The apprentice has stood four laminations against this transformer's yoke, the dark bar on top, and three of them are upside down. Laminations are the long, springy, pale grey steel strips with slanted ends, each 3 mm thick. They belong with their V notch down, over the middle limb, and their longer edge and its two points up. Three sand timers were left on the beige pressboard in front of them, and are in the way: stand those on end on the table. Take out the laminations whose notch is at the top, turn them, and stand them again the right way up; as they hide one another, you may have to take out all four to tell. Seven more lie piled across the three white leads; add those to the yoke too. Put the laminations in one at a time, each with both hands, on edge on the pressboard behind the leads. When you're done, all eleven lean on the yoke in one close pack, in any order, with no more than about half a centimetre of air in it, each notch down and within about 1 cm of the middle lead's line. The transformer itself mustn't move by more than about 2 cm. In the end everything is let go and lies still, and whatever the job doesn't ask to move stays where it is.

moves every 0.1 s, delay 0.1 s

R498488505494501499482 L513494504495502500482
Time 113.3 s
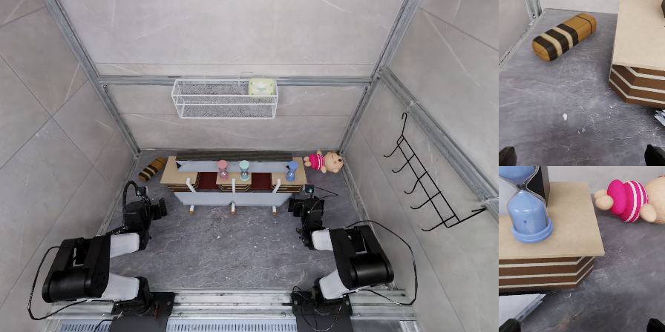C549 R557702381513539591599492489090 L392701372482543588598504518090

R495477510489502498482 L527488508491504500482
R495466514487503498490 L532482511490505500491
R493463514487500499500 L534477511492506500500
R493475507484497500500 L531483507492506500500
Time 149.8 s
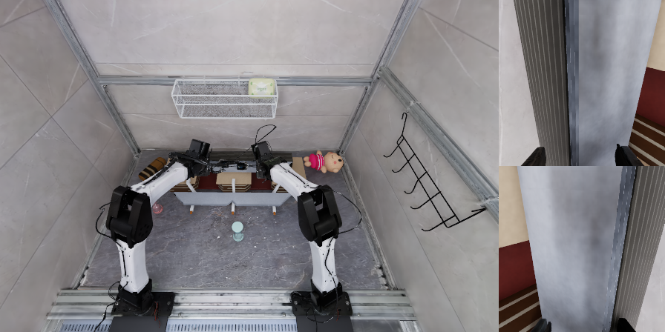C549 R516691416501569572496428569048 L446684415500572570498570428047

R498505502 L498514500
R498505502 L498513500
R498505502 L498513500
R498505502 L498513500
R498505501 L498512500
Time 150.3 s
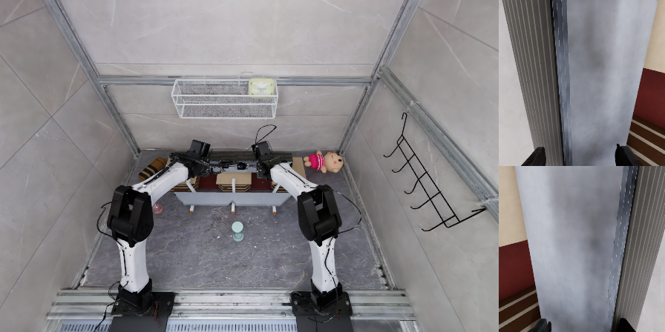C549 R516691417501569572497428569048 L446685416500572569498569428047

R499505500 L499510499
R499505500 L500506499
R499504499 L500505499
R499504499 L500505499
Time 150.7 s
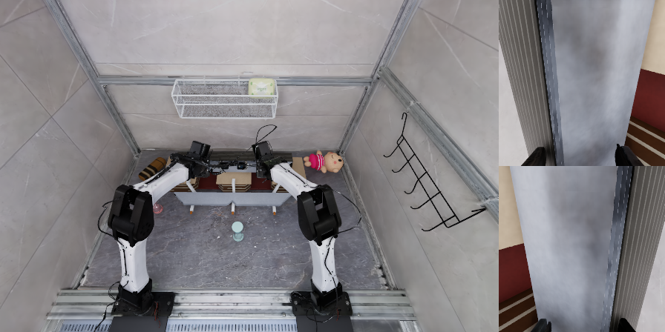C549 R515691417500569572497428569048 L446687416499572569498569428047

R500504498 L499505498
R500504498 L499504498
R500504498 L499504498
R500504499 L499504498
R500504498 L499504498
R500504498 L499504498
R500504499 L499504498
R500504499 L499504498
R500504499 L499504498
R499504493 L500503493
R499503488 L500503488
R499503483 L500503483
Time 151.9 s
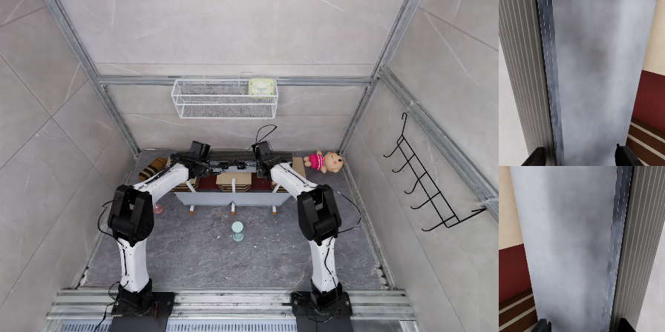C549 R515691417500569573497427569048 L446687416500572570498570428047

R500503479 L499503478
R502503479 L499502479497500501500
R502501476497500498500 L498501477495500502500
R502501474495500498500 L498501476494500502500
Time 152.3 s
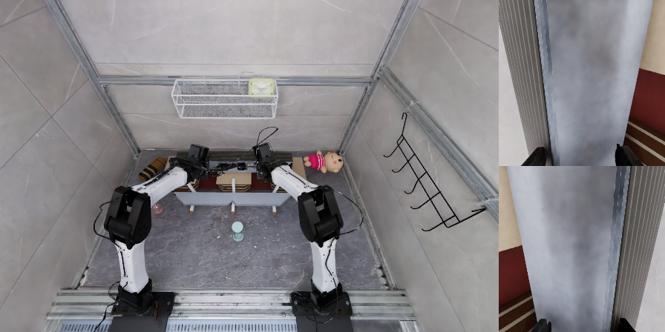C549 R515691417499566575498425566048 L445687415501569572499572431047

R502501472495500497500 L499501475494500502500
R502500475494501497500 L499500476494500502500
R502498474495501498500 L500498476494500502500
R502495473495501498500 L501495476495500502500
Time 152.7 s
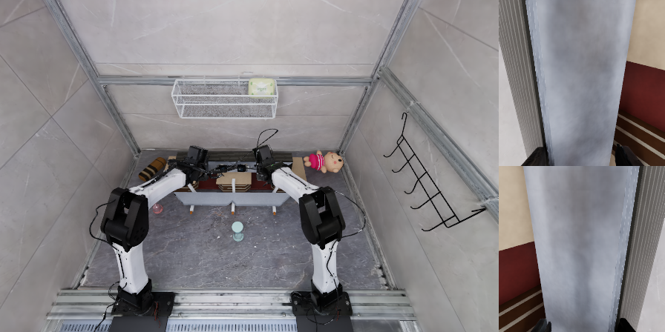C549 R515691415499566575497425566048 L445687412501570571498571430047

R502495474495501498500 L501495479496500501500
R500487483 L503487486
R499475493504501502500 L506472497505499498500
R498470498507502503500 L508466502508499497500
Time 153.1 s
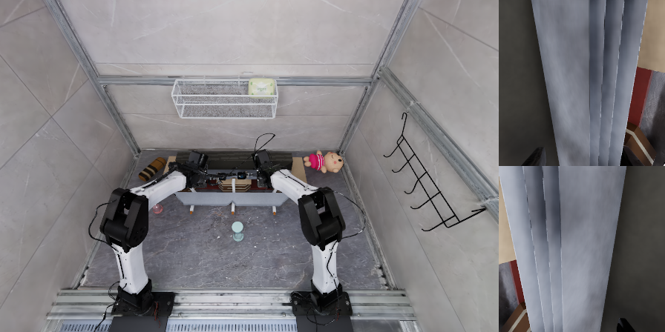C549 R516698408501574567493433574048 L443694406498578563495563422047

R498470499507502503500 L508465503508499496500
R498470499507502503500 L507467504508499497500
R499472499507501503500 L504474505507499497500
R499476500506501502500 L502484506505499498500
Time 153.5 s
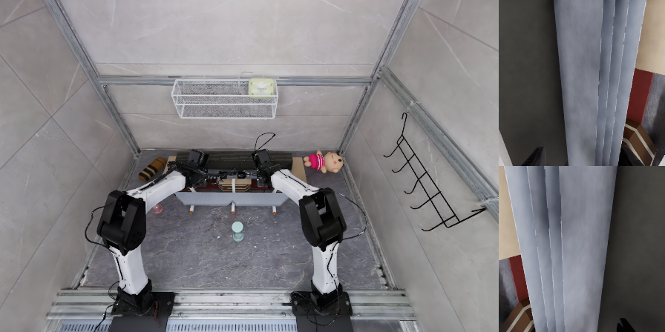C549 R516695407501573569495432573048 L445689405500576565496565424047

R501487501504501501500 L501492505503499499500
R501496503 L500497504
R500500503 L500500502
R500500502 L500500502
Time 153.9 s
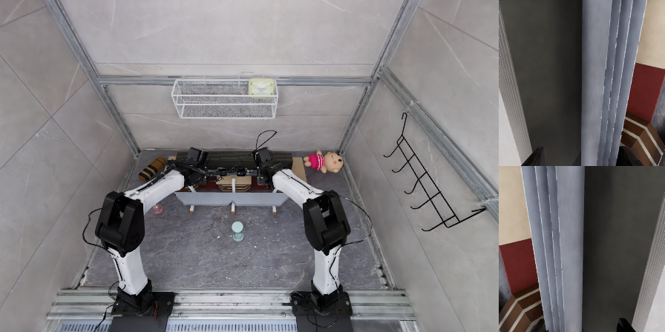C549 R516691407500570571496429570048 L445686406500574567498567426047

R500500502
R500500502
hold
hold
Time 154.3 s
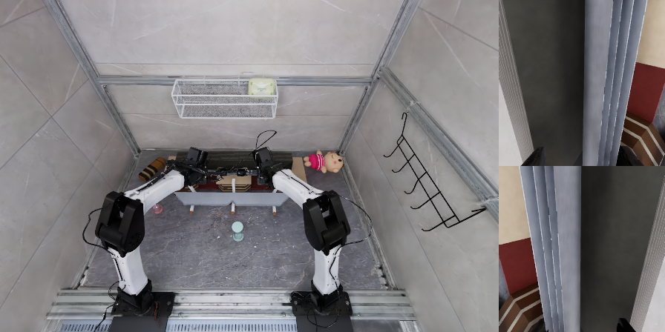C549 R516691407500570572496428570048 L445686406500573568498568427047

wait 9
R500505501 L501505501
R499508501501500500500 L501508501501500500500
R499511501 L501510501
R500513500 L501515500
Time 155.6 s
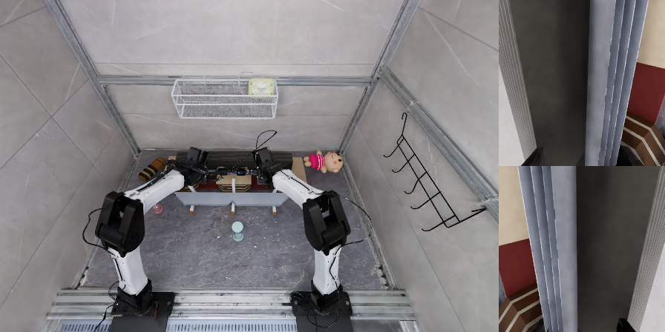C549 R515690408500568573497427568048 L445685407500572569498569428047

R501515499498500499500 L500518499499500501500
R502517498496500498500 L499520499498500501500
R502517498496500498500 L499520499497501501500
R502517497496500498500 L499519498497501501500
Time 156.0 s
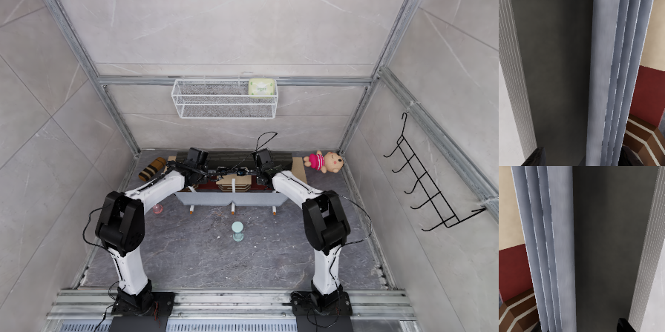C549 R515691409499567574497426567048 L445686407500571570499570429047

R502517497496500498500 L499518497497501502500
R502516497496500498500 L498517496497500502500
R502516497496500498500 L498517496497500502500
R502516497495500498500 L498517496497500501500
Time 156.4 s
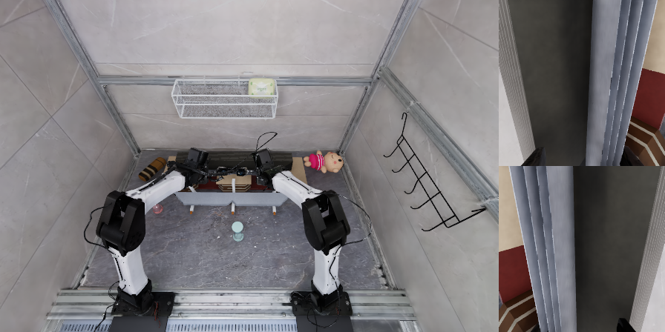C549 R515692409499567574497426567048 L445687408500571570499570429047

R502514497496500498500 L498515497497500501500
R501509497497500499500 L499511497497500501500
R501503497 L499505498
L499501499
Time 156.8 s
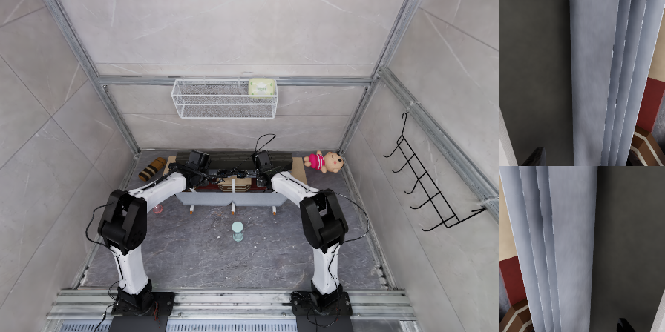C549 R515695408500569572496428569048 L445690407500573569498569427047

hold
hold
hold
hold
hold
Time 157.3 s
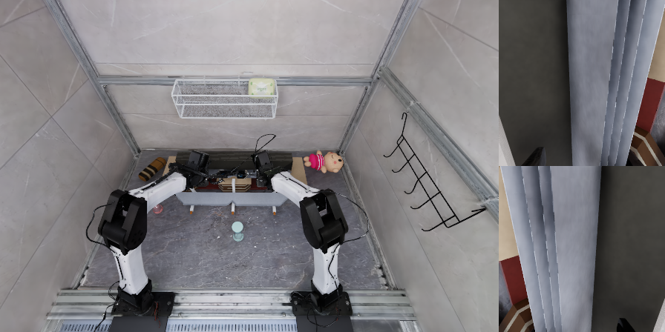C549 R516695408501570572496428570048 L445691407500573568498568427047

hold
hold
R499498500500500500494 L500499500500500500494
R499498501500500500494 L500498500500500500494
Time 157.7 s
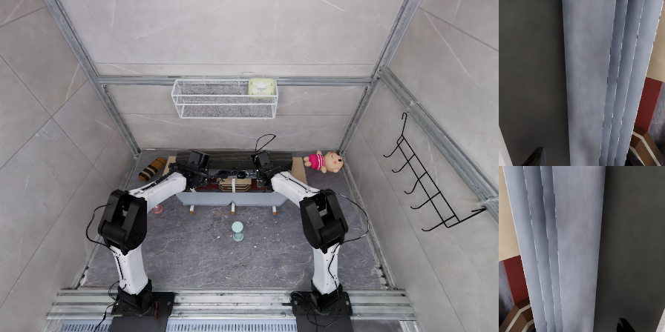C549 R516696408501570571496429570046 L445691407499574568498568426046

R500498501501500500488 L500498501501500500488
R500497502501500501488 L501497502501500500488
R499497502501500501488 L501497502501500500488
R499497502501500501488 L501497502501500500488
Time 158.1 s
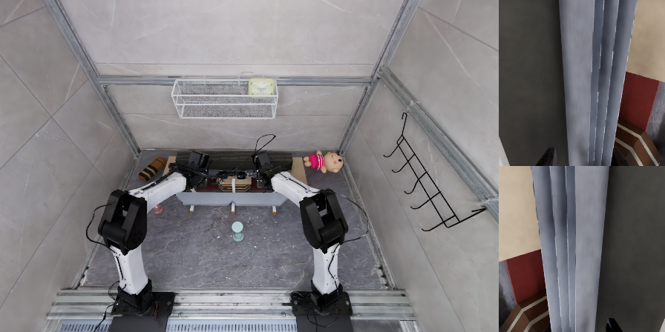C549 R516696407501571571496429571029 L445691406499574567497567426029

R498497502501500500488 L500497502501500500488
R499497502501500500488 L501497502501500500488
R499497502501500500489 L500497502501500499490
R500497502501500501491 L500497502501500499492
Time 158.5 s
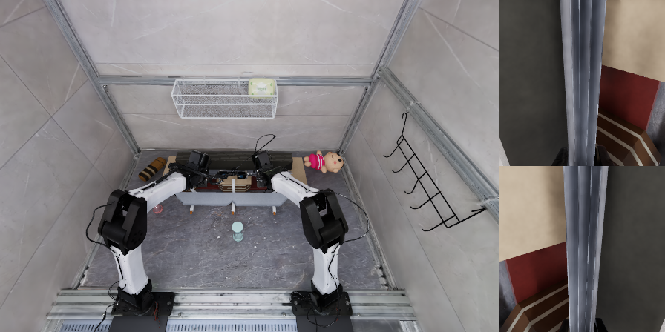C549 R516695408501569572497428569012 L445690407499573568498568427012

R500500499499499500493 L500502499500500500493
R500502497499499499494 L501503497499501500494
R499502497499499499495 L500503498499501500495
R500502497499499499495 L500503498499501500495
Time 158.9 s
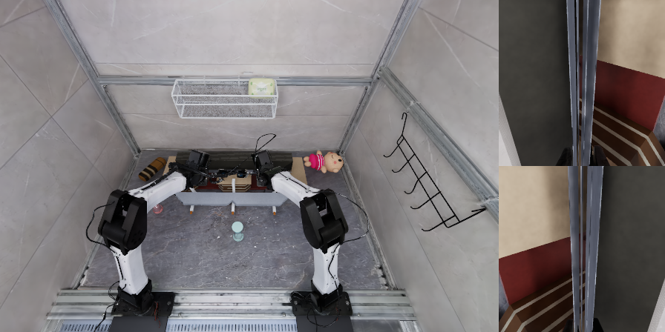C549 R516695409501569573497427569010 L445690407499573569498569427010

R501502498499499499504 L500503498499501500504
R501502498 L501503497
R501502498 L501503498
R501502498 L500503497
R500502498 L500503498
R500502498 L500503498
R501502498498499499500 L500503497498501501500
R503502498498500498500 L499503497
R504490496497500497500 L497491495497500502500
R505477493497499496500 L496478493497500503500
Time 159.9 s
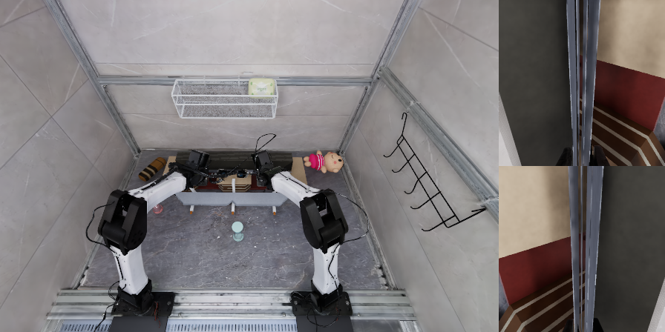C549 R516695408501569572497428569010 L445690407499573569498569427010

R504464490496500497500 L497465489496500503500
R504453489498500498500 L495453488497500502500
R502450484499500500500 L495449481498499502500
R501450479500501501500 L494448475499498501500
